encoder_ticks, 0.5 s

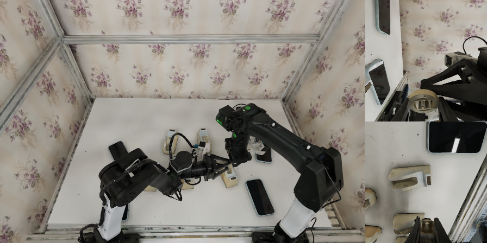R joints 31 100 89 -86 -1 112, 245 -149 165, -10 -4 -99, -98 -17 10, 17. L joints -51 113 43 69 30 -91, 241 -122 157, 16 -99 -2, 2 -2 100, 37. Camera -135 59 870, 64 -2 -77, -1 -100 1
2403,3187,3063,1072,2037,3323,17,1471,3328,2532,2837,2391,1017,37

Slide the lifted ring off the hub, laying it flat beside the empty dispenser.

2384,3178,3050,1081,2029,3302,8,1483,3311,2502,2849,2401,1018,26
